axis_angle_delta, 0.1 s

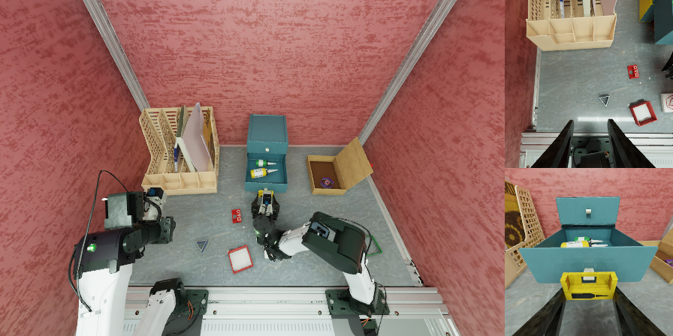R 357 -3 96, 99 -6 -8, -6 -100 1, 59. L 177 321 234, 51 0 -86, 1 -100 0, 49. Camera -47 59 799, 63 -1 -78, 0 -100 1

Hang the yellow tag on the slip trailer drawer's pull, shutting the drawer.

right position: 0.6 0.0 0.0; rotation: 0.33 0.93 0.16 0.6; gripper: 1.8
left position: 0.0 0.0 0.0; gripper: 4.8
